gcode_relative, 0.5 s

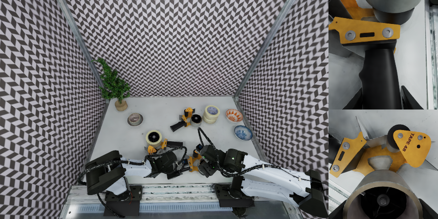R 121 -155 97, 26 16 -95, 62 -78 3, 86. L 114 -11 28, 10 -67 -73, -99 -15 0, 47. Camera -115 77 881, 63 0 -78, -1 -100 -1

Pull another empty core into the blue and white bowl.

T1 G91 G1 X54.1 Y-67.6 Z49.6 A0.6 B-1.0 C-14.5 S81.9
T2 G91 G1 X1.0 Y0.2 Z-0.6 A0.1 B-0.2 C0.3 S43.7
